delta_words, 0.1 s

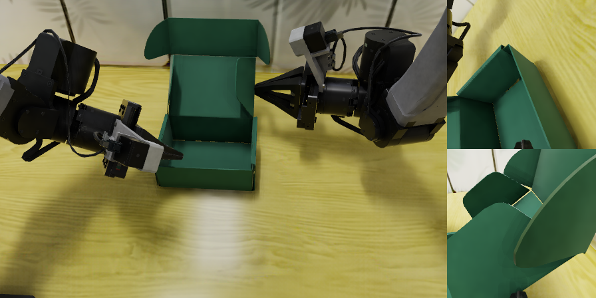R 63 421 504, -96 9 25, 26 4 97, 0. L -71 442 385, 89 46 4, -32 67 -66, 0. Camera 514, 0 75 67, 100 0 0

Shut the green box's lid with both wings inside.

R left 7 up 17 near 16 tipaway 1 cw 2 tipleft 1 L left 2 down 1 away 1 tipaway 1
